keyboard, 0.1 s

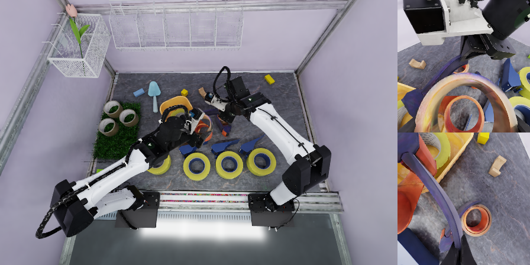R 82 682 377, -33 87 36, 45 -19 87, 3. L -8 641 288, 65 50 58, 69 -5 -72, 86. Camera 851, -3 93 38, 100 3 0

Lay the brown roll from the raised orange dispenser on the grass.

R> x3 L> a14 f2 s2 q1 x40
